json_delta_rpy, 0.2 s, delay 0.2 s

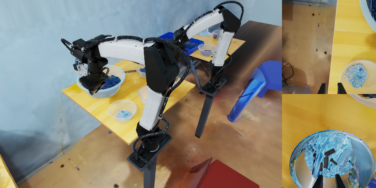R 223 -126 81, 16 4 -99, 32 -95 2, 17. L 294 356 192, 32 3 -95, 9 -100 0, 16. Camera -280 681 676, 52 -58 -62, -74 -67 0

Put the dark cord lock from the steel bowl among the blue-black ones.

{"right": {"position": {"x": 0.0, "y": 0.5, "z": -5.5}, "rotation": {"roll": 0.2, "pitch": -0.4, "yaw": -0.1}}, "left": {"grip": 0.16}}
